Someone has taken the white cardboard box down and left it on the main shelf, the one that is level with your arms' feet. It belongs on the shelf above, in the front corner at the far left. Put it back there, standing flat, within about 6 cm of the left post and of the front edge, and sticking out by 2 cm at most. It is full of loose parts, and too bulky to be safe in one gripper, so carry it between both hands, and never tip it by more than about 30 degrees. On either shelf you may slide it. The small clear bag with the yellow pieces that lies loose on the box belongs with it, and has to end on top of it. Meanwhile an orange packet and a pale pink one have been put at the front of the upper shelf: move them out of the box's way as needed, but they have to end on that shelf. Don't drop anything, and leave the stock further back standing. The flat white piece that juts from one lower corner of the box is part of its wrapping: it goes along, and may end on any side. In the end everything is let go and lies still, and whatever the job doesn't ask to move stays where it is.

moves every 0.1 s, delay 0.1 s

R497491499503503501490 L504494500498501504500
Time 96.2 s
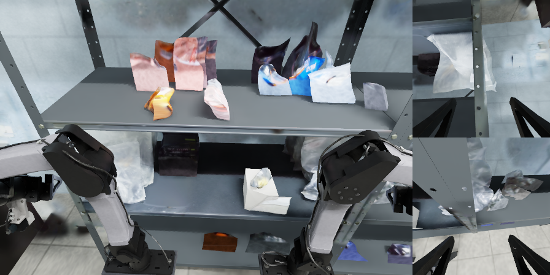C535 R635627360516557581599494484092 L381627375504556583400495508092

R493481499507507502490 L508487500495502508500
R482457498516515505494 L519470500489504519500
R472433498525522507500 L530453500484505530500
R460415502532525510500 L538439501480507539500
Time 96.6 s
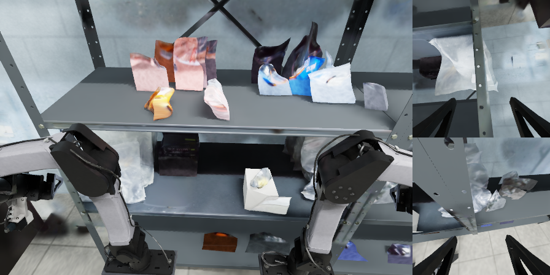C535 R634622359523553582597495476083 L384624375500561579401487510092

R453408508536524513500 L539435500478506542500
R448412517535518516500 L539439500478507542500
R447414523533512517500 L538445500479507540500
R442421533523502516500 L538448502480510540500
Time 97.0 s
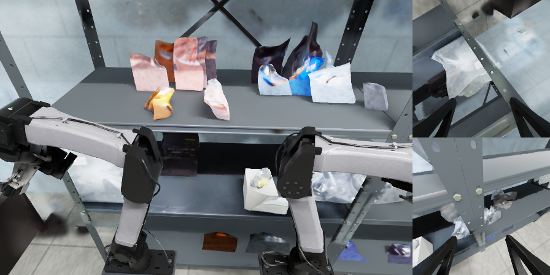C535 R622598360542532585588507454083 L397603377477569568419447526092

R437430541514495515500 L539449504480513540500
R429445547503485514500 L538452508481520540500
R424457548494480513500 L536454510482523540500
R424470540487478510500 L532460510484526540500
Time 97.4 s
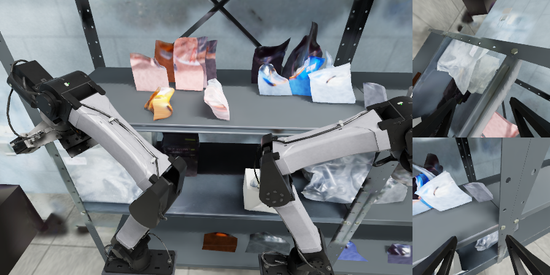C535 R598574377526527593594517469083 L417585383465566567462425554092

R427480532482478508500 L530462510486528541500
R437488519482482504500 L527466509490527540500
R446492513483486501500 L526466511493528540500
R454496505487491498500 L526468512497528540500
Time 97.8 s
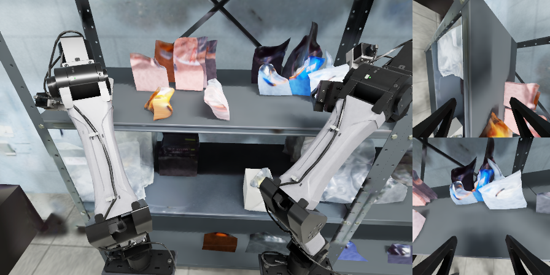C535 R568566387488541590598516506083 L434576389474560575517426565092

R457495501492493496500 L527469514501528541500
R461490497499496495500 L530471511506529541500
R463484498506497495500 L531471508510529540500
R463479500512498497500 L529472504515528539500
